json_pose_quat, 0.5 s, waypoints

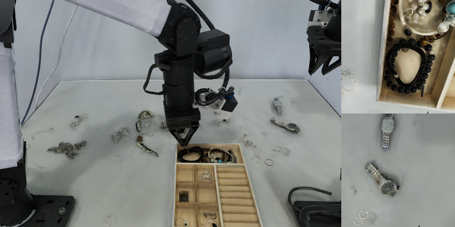R 269 -310 178, 25 0 -97, 1 -100 0, 24. L 160 -1 70, 1 -6 -100, -99 -15 0, 37. Camera -245 -1 426, 81 5 -59, 4 -100 -2
{"right": {"position": [0.269, -0.310, 0.178], "rotation": [0.000, -0.992, -0.004, -0.127], "gripper": 0.024}, "left": {"position": [0.160, -0.001, 0.070], "rotation": [0.019, 0.759, -0.651, 0.021], "gripper": 0.037}}

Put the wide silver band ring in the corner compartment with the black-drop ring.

{"right": {"rotation": [0.000, -0.992, -0.005, -0.128], "gripper": 0.025}, "left": {"position": [0.370, 0.001, 0.066], "rotation": [0.028, 0.785, -0.617, 0.038], "gripper": 0.038}}
